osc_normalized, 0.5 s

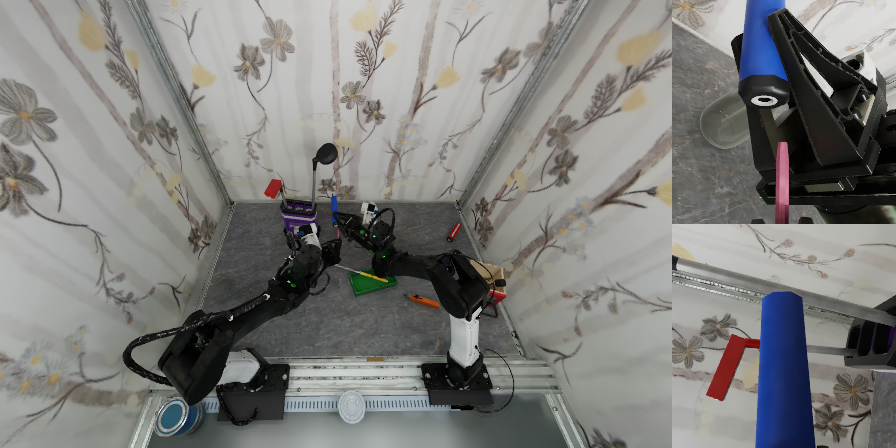R 450 58 244, 66 75 11, 25 -7 -97, 24. L 348 58 232, 83 -51 -24, -18 -64 75, 14. Camera -112 73 897, 63 -2 -78, -1 -100 1

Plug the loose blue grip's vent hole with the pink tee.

[0.000, 0.000, 0.000, 0.000, 0.000, 0.000, 1.00, 0.046, -0.005, 0.017, 0.000, 0.006, -0.017, 1.00]
